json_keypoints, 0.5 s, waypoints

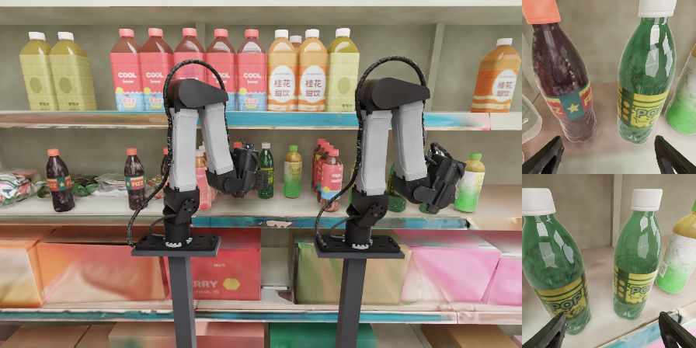R 173 -483 117, 92 -36 -14, -36 -93 2, 86. L 298 56 106, 98 -8 -18, -8 -100 -2, 86. Camera -654 8 391, 96 1 -28, 1 -100 0
{"right": {"points": [62.9, -439.8, 134.3, 192.7, -434.0, 116.2, 154.1, -532.7, 118.0]}, "left": {"points": [180.5, 65.0, 126.9, 293.9, 3.1, 104.5, 302.6, 108.6, 107.1]}}

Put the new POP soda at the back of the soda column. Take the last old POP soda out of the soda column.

{"right": {"points": [62.8, -465.2, 137.6, 192.8, -465.7, 119.6, 149.1, -562.5, 120.5]}, "left": {"points": [177.1, 32.1, 138.9, 287.8, -35.8, 121.2, 301.7, 68.9, 120.8]}}
